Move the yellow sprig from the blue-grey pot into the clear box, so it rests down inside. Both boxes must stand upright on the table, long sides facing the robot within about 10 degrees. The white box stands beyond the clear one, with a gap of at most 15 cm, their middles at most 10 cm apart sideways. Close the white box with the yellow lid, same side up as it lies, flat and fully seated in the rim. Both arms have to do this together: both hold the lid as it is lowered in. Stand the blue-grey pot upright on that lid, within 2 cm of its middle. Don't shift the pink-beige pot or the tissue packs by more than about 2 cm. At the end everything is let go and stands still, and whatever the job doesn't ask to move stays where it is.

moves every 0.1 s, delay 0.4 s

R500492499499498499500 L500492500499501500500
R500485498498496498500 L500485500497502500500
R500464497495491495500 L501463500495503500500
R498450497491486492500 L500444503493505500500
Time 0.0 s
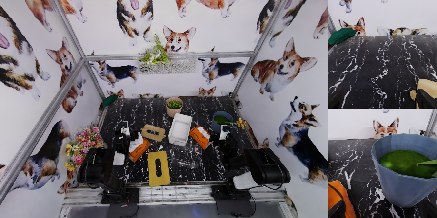C550 R592703371502526597600501498093 L440699378494524597600505505093

R496445493486482490500 L507445503489507500460
R493455487478478489500 L515462499483508500460
R488480482473479490460 L529499497478508501469
R484492479472479491460 L537520495477507501488
R481494476476481493468 L541524496481506501494
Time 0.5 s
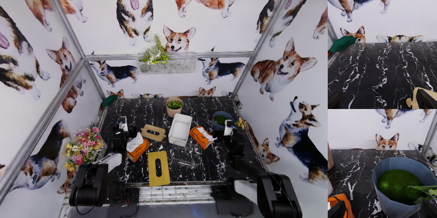C550 R594679372496519598600494505093 L440679379497521598600504502074

R478493473480482493487 L538520500485503501500
R474493472484483493494 L536512504489501500500
R469496470485484493500 L537507505491501500500
R475499475488487495500 L524502505494499499500
R472499473490488495500 L525501505495499499500
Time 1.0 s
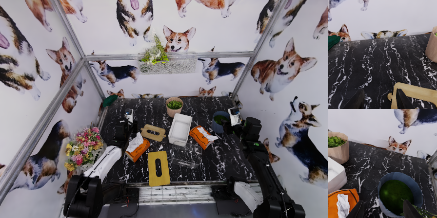C550 R591664369480541589595486528042 L455680379509542590599505488043

R470500470491488495500 L529502506495499499500
R463499467491487493500 L538503507494501499500
R475497475494491494500 L528501506495500499500
R478497475494493494500 L526502506495499499500
R477499474494493493500 L529502506495499499500
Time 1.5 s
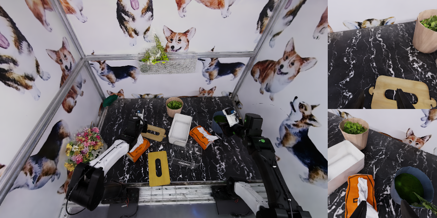C550 R580663360469555577588485546042 L469684380513551585598504483043

R469497469493490493500 L538504507494500499500
R479495476495494495500 L530503505495500499500
R482496477494496495500 L528503505495500499500
R480498476493495494500 L530504506494500500500
R471498471492492494500 L538505508494501500500
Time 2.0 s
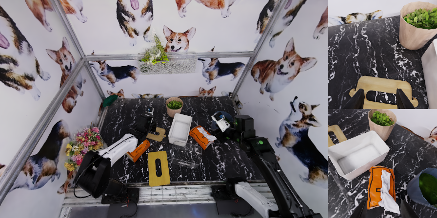C550 R565663350461564566577483562042 L485687382517558580597502478043

R481497479494496495500 L530504505495501500500
R483500480493497495500 L527505503494500500500
R481500478493496494500 L527505504494500500500
R472498472493493494500 L535505506494500499500
R481496479495496495500 L527506503495500500500
